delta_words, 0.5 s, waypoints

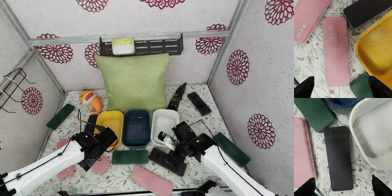R 104 709 251, -30 93 19, 56 1 83, 86. L -278 712 252, -33 91 26, 58 -2 81, 86. Camera 832, -2 76 65, 100 3 0

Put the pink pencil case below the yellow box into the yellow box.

R left 6 down 14 near 12 tipnear 2 ccw 5 tipright 3 L left 8 down 12 near 12 tipnear 1 ccw 4 tipleft 1
